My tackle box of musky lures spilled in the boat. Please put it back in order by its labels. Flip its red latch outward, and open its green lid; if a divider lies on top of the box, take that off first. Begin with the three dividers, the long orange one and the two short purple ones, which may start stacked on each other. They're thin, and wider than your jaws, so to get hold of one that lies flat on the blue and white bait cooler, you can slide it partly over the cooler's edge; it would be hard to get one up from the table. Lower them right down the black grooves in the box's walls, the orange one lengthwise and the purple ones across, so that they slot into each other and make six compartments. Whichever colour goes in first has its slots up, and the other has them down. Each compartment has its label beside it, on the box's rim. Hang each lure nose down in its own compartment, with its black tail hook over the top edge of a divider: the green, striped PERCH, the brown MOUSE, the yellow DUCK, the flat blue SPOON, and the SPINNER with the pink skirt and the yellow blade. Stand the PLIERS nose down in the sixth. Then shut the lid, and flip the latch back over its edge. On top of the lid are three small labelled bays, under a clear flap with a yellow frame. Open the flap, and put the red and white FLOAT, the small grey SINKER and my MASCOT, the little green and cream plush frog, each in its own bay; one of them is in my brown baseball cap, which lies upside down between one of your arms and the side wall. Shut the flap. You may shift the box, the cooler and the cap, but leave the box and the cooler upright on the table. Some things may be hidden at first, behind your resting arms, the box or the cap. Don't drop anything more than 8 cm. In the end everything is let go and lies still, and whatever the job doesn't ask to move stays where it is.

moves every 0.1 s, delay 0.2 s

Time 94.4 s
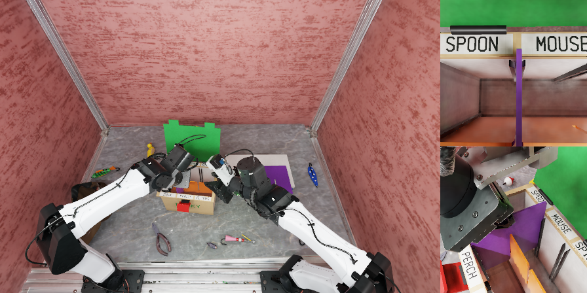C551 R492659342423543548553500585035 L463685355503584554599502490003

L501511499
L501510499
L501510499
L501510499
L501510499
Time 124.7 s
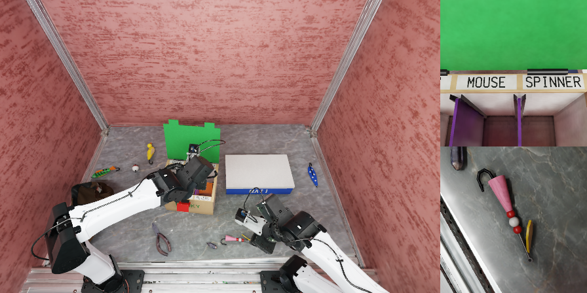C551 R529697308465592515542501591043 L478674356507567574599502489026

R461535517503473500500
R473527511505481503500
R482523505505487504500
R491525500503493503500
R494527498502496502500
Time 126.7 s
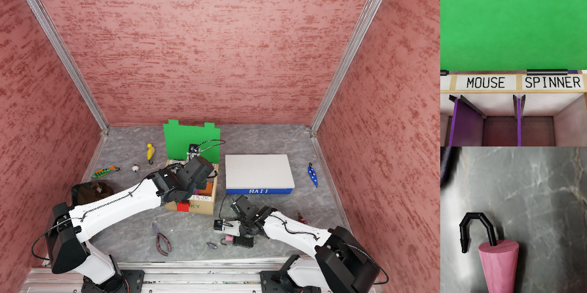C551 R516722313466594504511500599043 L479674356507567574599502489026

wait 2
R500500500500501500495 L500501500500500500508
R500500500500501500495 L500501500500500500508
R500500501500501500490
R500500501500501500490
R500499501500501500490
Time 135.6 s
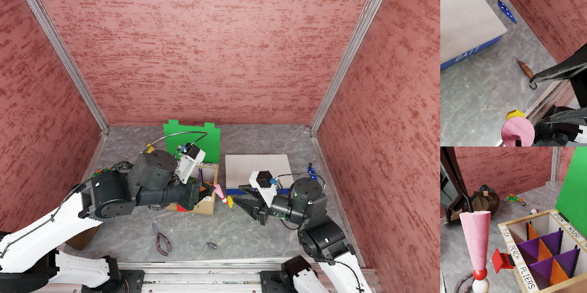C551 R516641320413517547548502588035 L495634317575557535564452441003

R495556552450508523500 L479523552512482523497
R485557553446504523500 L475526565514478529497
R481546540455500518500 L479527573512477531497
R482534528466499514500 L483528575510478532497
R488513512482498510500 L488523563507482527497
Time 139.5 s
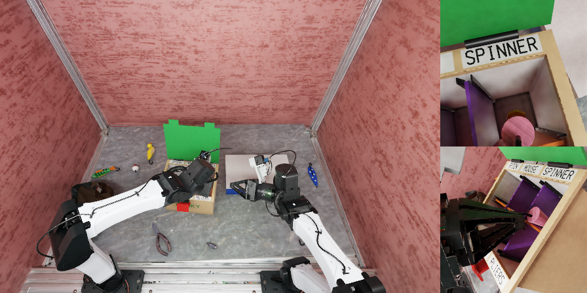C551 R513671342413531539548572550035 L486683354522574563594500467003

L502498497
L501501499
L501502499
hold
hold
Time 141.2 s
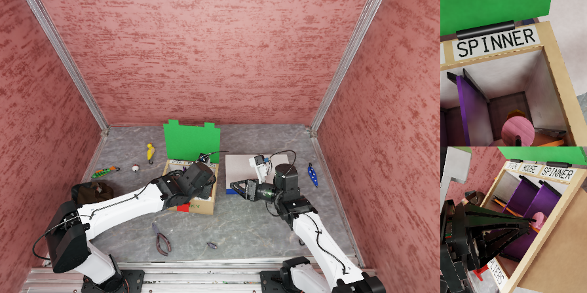C551 R513671342413531539548572549035 L486686353525573563594497466003

L501506501
L501506500
L501506500
L500505500
L500503500
hold
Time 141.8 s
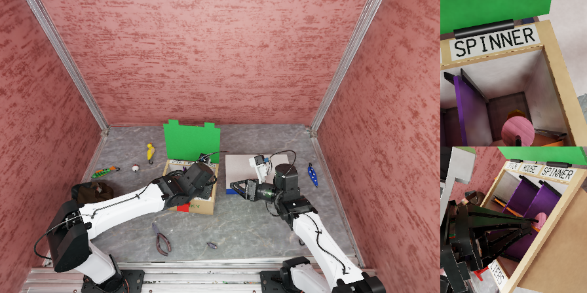C551 R513671342413531539548572549035 L486687353524574563594498466003

hold
hold
L499500499500500501519
L499500499500500501519
L497490497499500502515
L494480495
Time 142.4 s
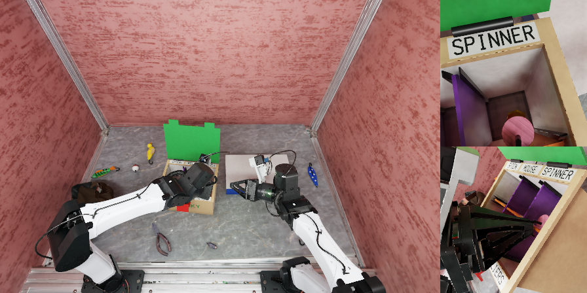C551 R513671342413531540548572549035 L487687353525574563594498466021

L491466494
L490453494499500499500
L469458498498499501500
L448466502497499503500
L428482509495502511500
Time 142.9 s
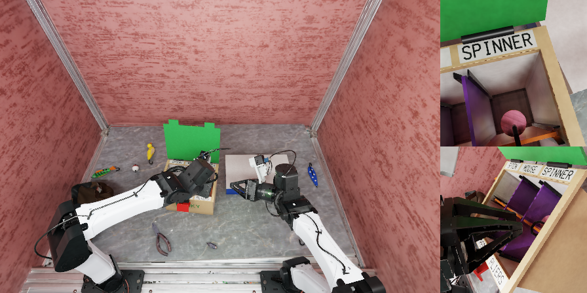C551 R513671342413531540548572549035 L485679352523575562594499466021

L418493513494506518500
L418505512491513525500
L420510510489519530500
L422509510487524532500
L424505511485528532500
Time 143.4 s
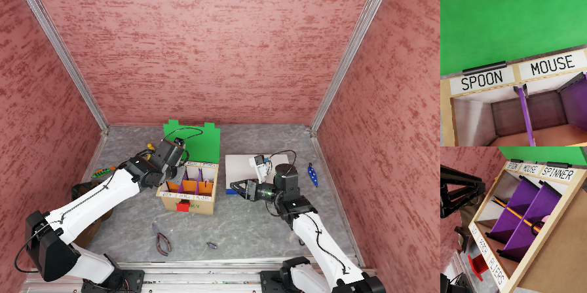C551 R513671342413531540548572549035 L454676361507582557593515467021

L426503514483530529500
L426504514481531527500
L426506512479530524500
L427505512478530520500
L428505512478527515500
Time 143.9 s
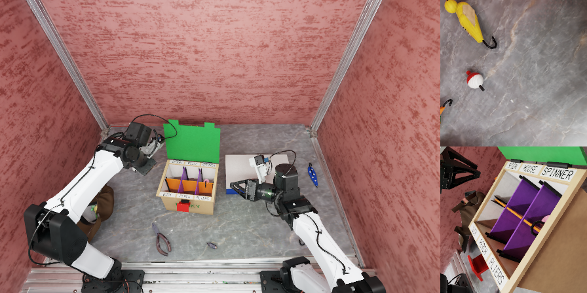C551 R513671342413531540548572549035 L421678370487590541572537442021

L428506511479524511500
L429507510482518507500
L429508509484513503500
L442507507488508500500
L455506505492505498500
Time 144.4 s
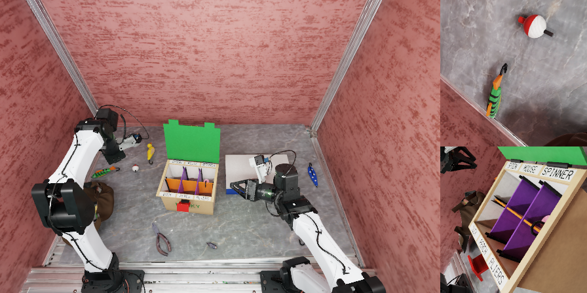C551 R513671342413531540548572549035 L389682380477594524555533423021

L479503498494505497500
L495499495496505497500
L504497495497504496500
L505496495498503496500
L504496496499503496500
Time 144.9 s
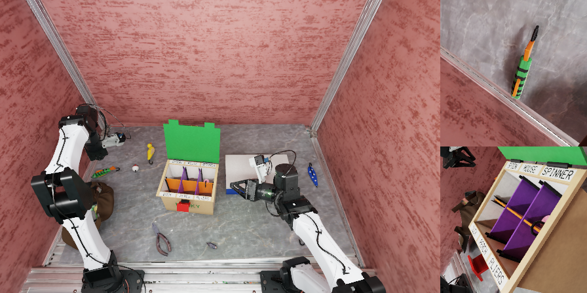C551 R513671342413531540548572549035 L375684381476595518553529420021

L504498496499502496500
L504498497499502497500
L503498498
L502498499
hold
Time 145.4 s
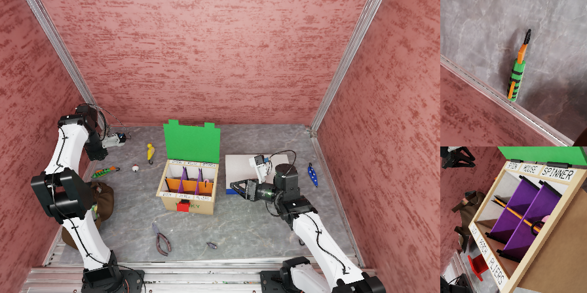C551 R513671342413531540548572549035 L377683381479596518552527419021

hold
hold
hold
L494508504499502500528
L489515508498504499528
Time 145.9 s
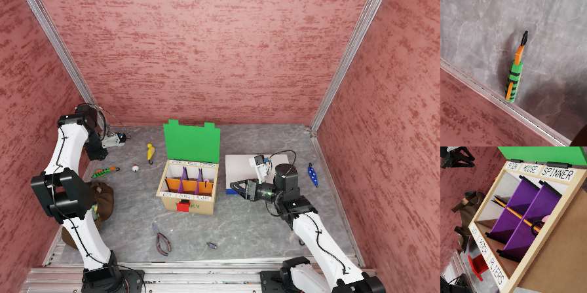C551 R513671342413531540548572549035 L377683381480596518552526419021

L479532512495508498515
L471545515493510497500
L467553514493513496500
L467554513493514496500
L474546509495514496500
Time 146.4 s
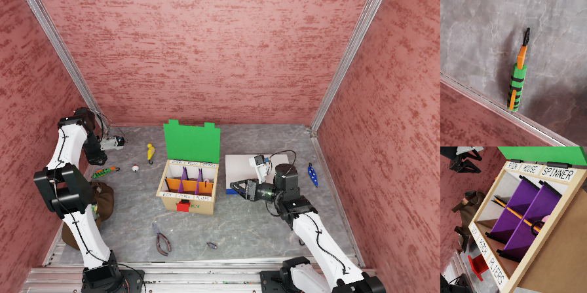C551 R513671342413531540548572549035 L370696384484598511546517413049

L479539508496512497500
L489530504497509497500
L496524503497506497500
L500523500496503497500
L501525498495501497500
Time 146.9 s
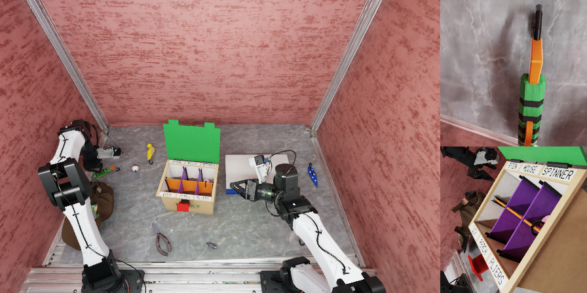C551 R513671342413531540548572549035 L362711386490599505536509407049

L501527496494501497500
L501528495494500497500
L501522496495500498500
L500516497496500498500
L500510498
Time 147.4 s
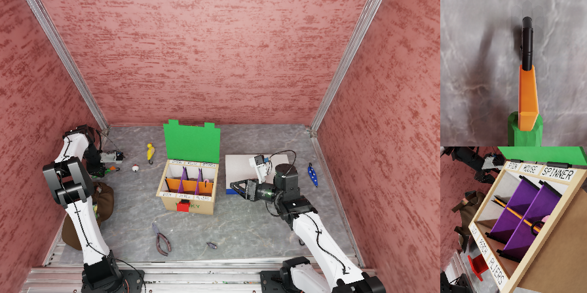C551 R513671342413531540548572549035 L363720385493600499535502406049

L500506498
L500505497
L501505496
L501505496
L501505496
L501505496
L501504496
L500503497
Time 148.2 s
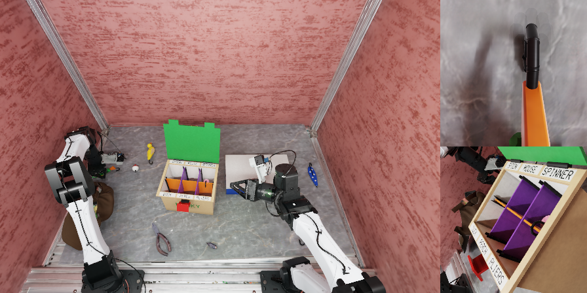C551 R513671342413531540548572549035 L363722385493600498535501406049

L500501498
hold
hold
hold
hold
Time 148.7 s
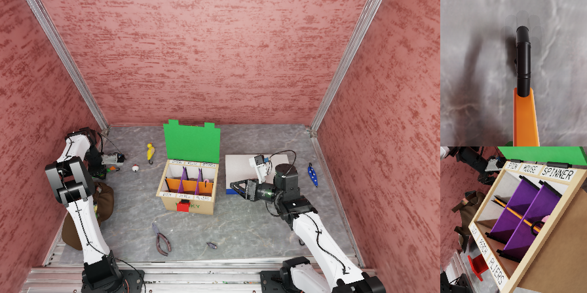C551 R513671342413531540548572549035 L363723385494600497535499406049

L500500500500500500495
L500500500500500500495
L500500500500500500490
L500500500500500500490
L500500500500500500490
L500500500500500500490
L500500500500500500490
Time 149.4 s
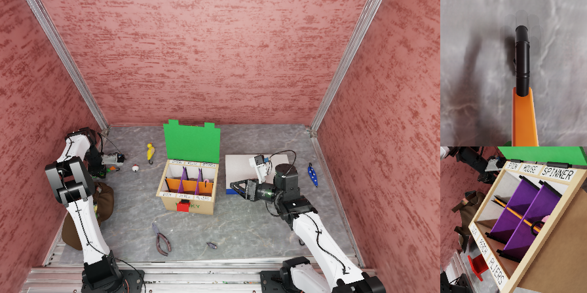C551 R513671342413531540548572549035 L363723385494600497535499406034

L500500500500500500490
L500500500500500500490
L500500500500500500490
L500500500500500500491
L500500500500500500492
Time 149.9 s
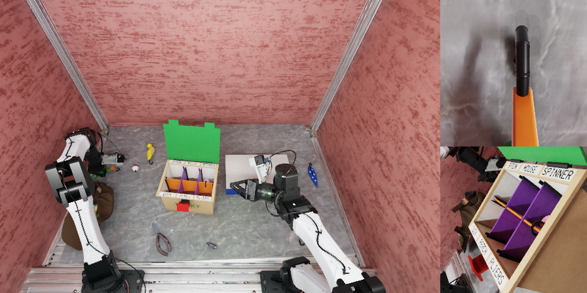C551 R513671342413531540548572549035 L363723385494600497535499406015

L500500500500500500495
L500500500500500500495
L499492501502500501505
L499484502504500502500
R500501500 L506471503506501501500
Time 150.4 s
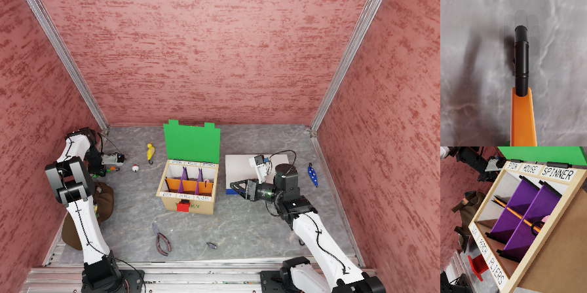C551 R513671342413531540548572549035 L363723385494600497535499406015

R500501499 L514457504508502499500
R497496501502496497500 L537447502508506495500
R494491502505492494500 L558440499507509491500
R489478506514484489500 L576442493505511487500
R484470506521478486500 L586447488502512484500
R482468504525473484500 L586451480500511483500
R481471499526471484500 L582452475500509483500
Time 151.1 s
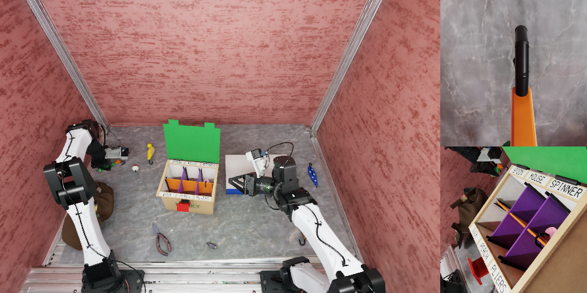C551 R510663347413534535549561562035 L381707385504600502525501403015

R482476494526470485500 L579451470500507483500
R483479491525469486500 L578449467501506483500
R484480489526468488500 L578448465502504483500
R485481487526467490500 L577449463503503483500
R487487486522471492500 L577451462504502482500
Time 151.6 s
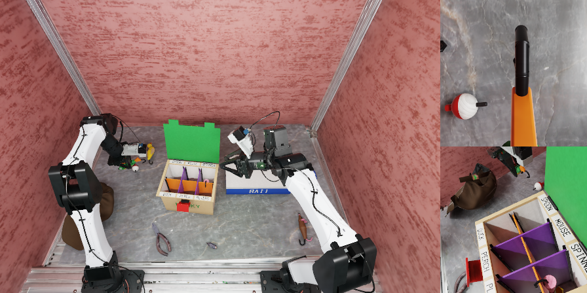C551 R502646352410540519530521593035 L410693376524597499512496401015

R490491486518476495500 L576452463506500482500
R495499486509484497500 L577454466507499480500
R498504487503490499500 L579454471510498479500
R499506489498494500500 L580455477510498478500
R499505491496495501500 L581455480509498477500
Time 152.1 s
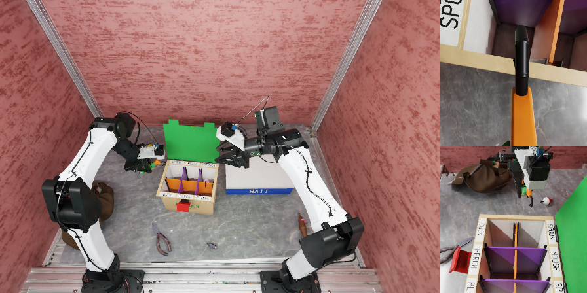C551 R498640351411544508506493600035 L439678362542591502506499400015

R499505492495496501500 L581454481507501477500
R499504493495497501500 L580454478504503477500
R499503495495498501500 L566459479502504480500
R499502496496499501500 L553461482502503483500
R499501498 L532465490504501487500
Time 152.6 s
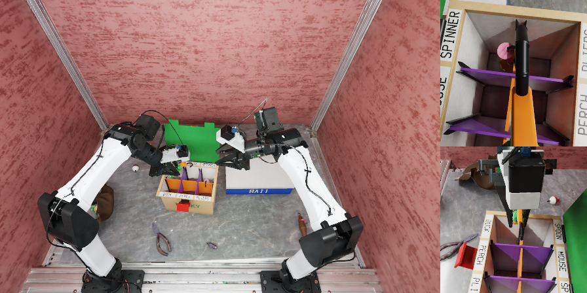C551 R498641349410544505502494600035 L469668352560580501500501400015

L518471496505500490500
L510477498505499493500
L508478498505500494500
L507478499506500494500
L507479498506500494500
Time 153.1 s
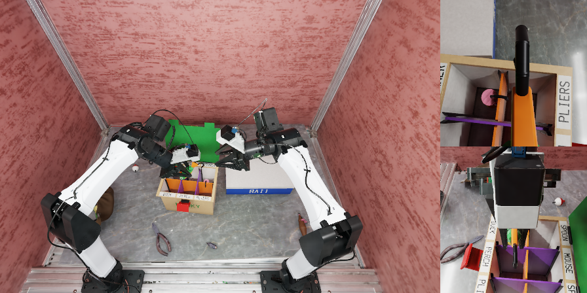C551 R498641349410543503501496600035 L475665350565576499500499400015

L506482498505501495500
L505486498504501496500
L503493499502501498500
hold
hold
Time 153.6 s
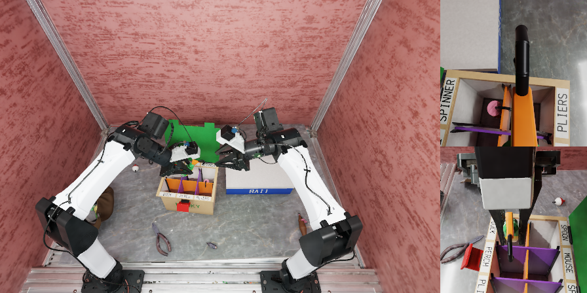C551 R498641349410543503502497600035 L477659349569572502499504400015

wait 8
R495500502502500499500
R489499503503500499500
R480500504504499499500
R476502505505500499500
R479503506504501499500
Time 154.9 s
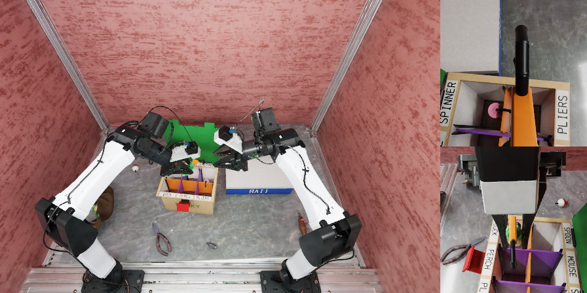C551 R495641348410544501499497600035 L477659349569572503499504400015

R485505506502502499500
R493504507501503499500
R497504507501503499500
R500502506501503499500
R500502505502502499500
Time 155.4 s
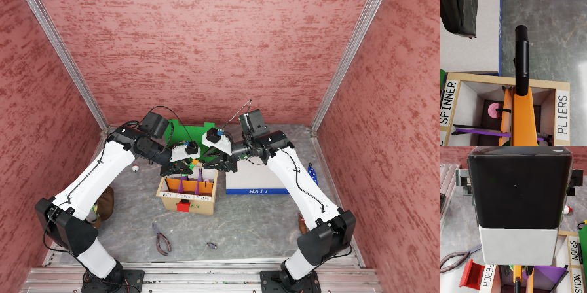C551 R488642348410544500498495600035 L477659349569572503499504400015

R501501504
R501501504
R501501503
R501501502
hold
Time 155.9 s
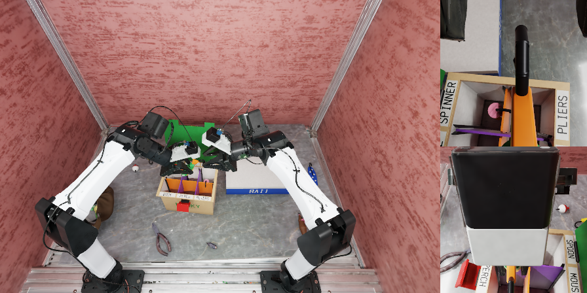C551 R488643349410544502499494600035 L477659349569572502499504400015

hold
hold
R500499500500500500465
R500499500500500500465
R500499500500500500485
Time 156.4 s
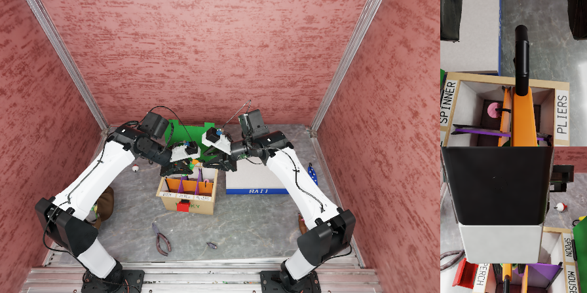C551 R488643349411545503500494600016 L477659349569572502499504400015

hold
hold
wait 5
L497500499499500500523
L495498497498500501523
L484487499500499501514
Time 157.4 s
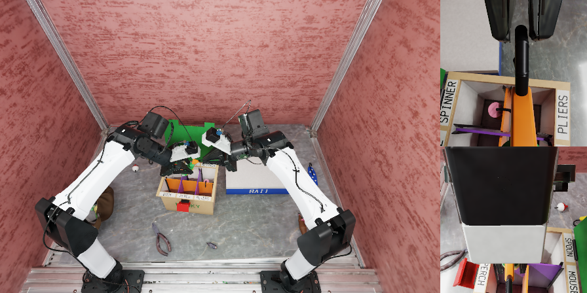C551 R488643349411545503500494600003 L477659349569572502500504400023

L475475502503498501500
R500499499 L469468499515497504500
R501499499500500500498 L466469495526496507500
R499501499500503494498 L466475476538502513500
R497503500499505488498 L466477465548508516500
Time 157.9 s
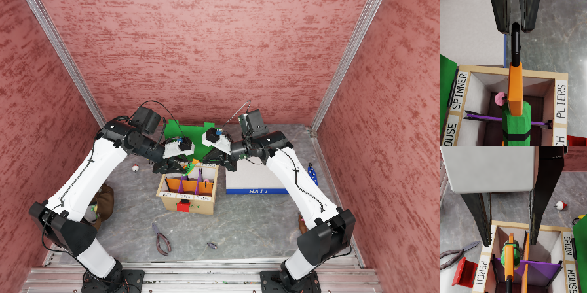C551 R488643349411545503500494600003 L470652348567574510500513401037

R492510500495508479498 L470488461551515519500
R490519499491511473498 L473499466552518521500
R493530497489511473498 L479511481540513518500
R499536493489510475498 L485517492528508513500
R506530494491508482498 L492509507518502507500
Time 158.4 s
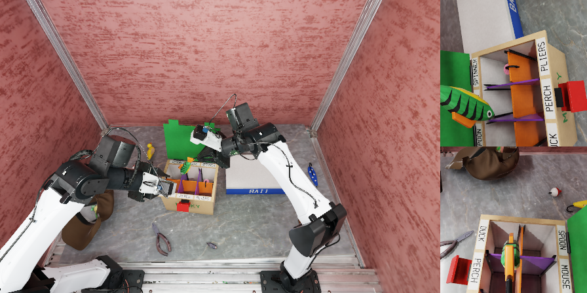C551 R482644350422562507505494600003 L459648326558573537473560425037

R508517496494506489498 L497503512511499504500
R507507498497504495498 L500496513508498501500
R504502498498503497498 L500495510506498499500
R503501498 L500496508505498499500
R502500498 L500497508504498499500
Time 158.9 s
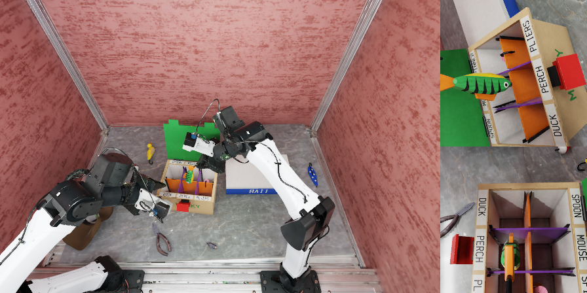C551 R484651349432573507510499600003 L457651326554572544466566433037

R501500498 L500498506503498499500
L500498504
L499499502
hold
hold
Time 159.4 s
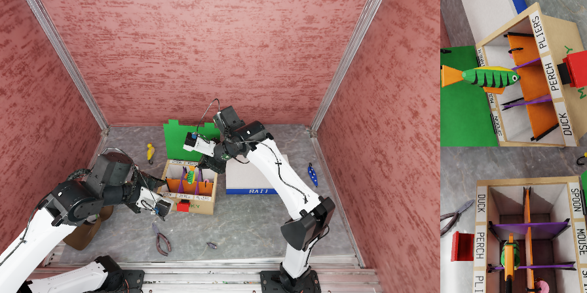C551 R484651349433574507512501599003 L458651328554570547467569435037

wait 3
R497505501501500499498
R494509501502501498498
R488518501502501496498
R484527501502502494498
R487533502502502495498
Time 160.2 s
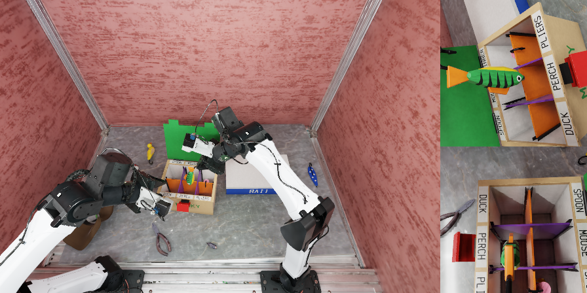C551 R482652348434575508511500599003 L457651328554570547467569436037

R490537505502503497498
R496540507503503499498
R499535508504503501498
R500528506506501503498
R499523506507501505498
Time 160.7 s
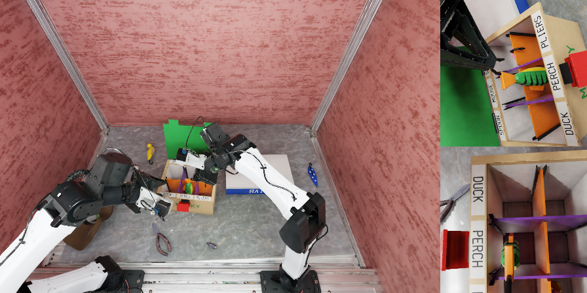C551 R480671346442581505512503599003 L457651328554570547467569436037

R500519504506500505498
R500515503505500504498
R499504504505500504498
R499496504505500504498
R500492503505500504498
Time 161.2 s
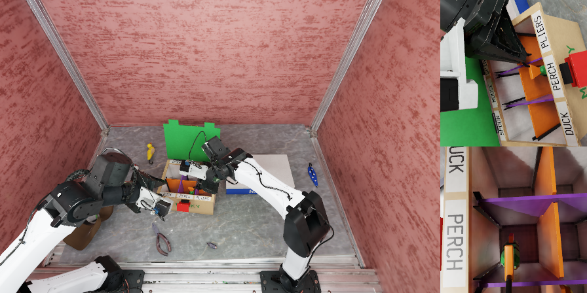C551 R480683346441581506513502599003 L457651328554570547467569436037

R501493501504500503498
R502494500503500502498
R502495500503500502498
R502496500
R502498500
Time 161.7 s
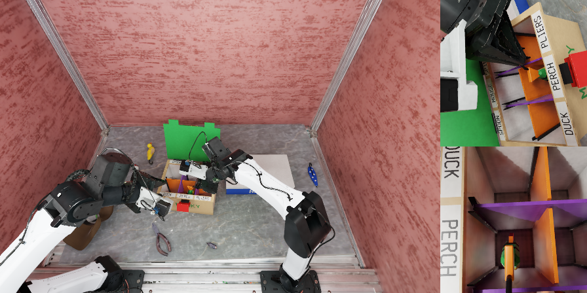C551 R480681347439579508513499599003 L457651328554570547468569435037

hold
hold
hold
hold
R500503501
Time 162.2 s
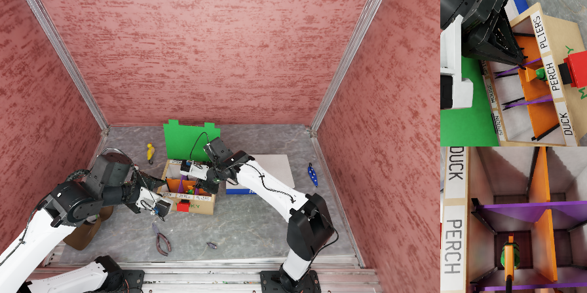C551 R480680347438578509513498599003 L457651328554570547467569435037

R499506501
R499512501500500501498
R500518502
R500517501
R499511501500500501498
R497504502
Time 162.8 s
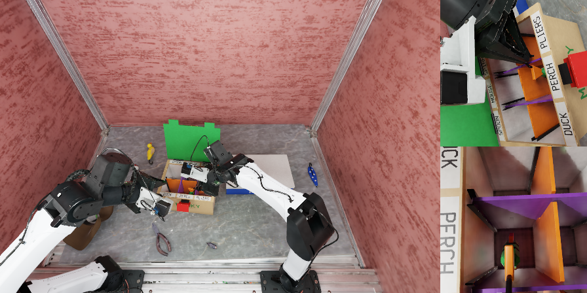C551 R480686346439579509513499599003 L457651328554570547467569435037

R497500502
R498500501
hold
hold
hold
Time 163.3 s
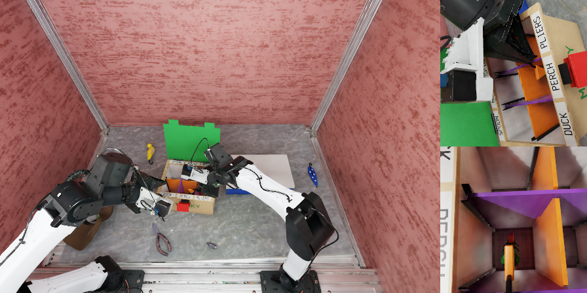C551 R480687347438578510513498599003 L457651328554570547467569435037

hold
R499501499498500500520 L497501512498492496530
R500501498498500500520 L494503525496484492530
R502493497498500500515 L483511545490470487516
R504486496497500499500 L476516560486459482500
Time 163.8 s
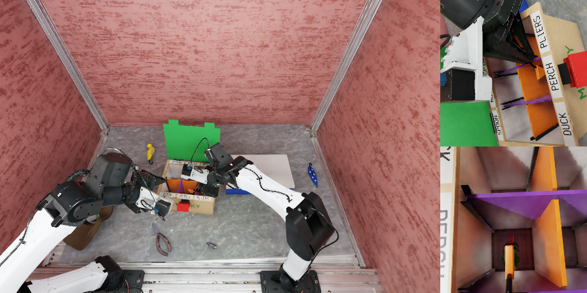C551 R480687347438578510513498599021 L456652330553570548472568432067

R506473496 L469521565482451480500
R506460498 L466521563481448479500
R506460499500500501500 L463520560481446479500
R507467498 L460521559480444481500
R508482495 L460519559481442483500
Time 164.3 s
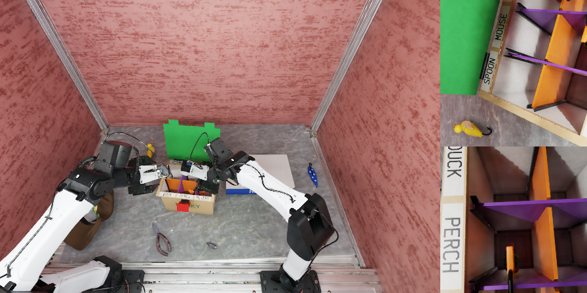C551 R480677348438578510513498599021 L443663351535576556530547417067

R507489495 L460516560483441484500
R505494496 L461518561484440486500
R504494498 L461522561484440488500
R503493499 L464526562487443490500
R502493499 L465530562490445491500
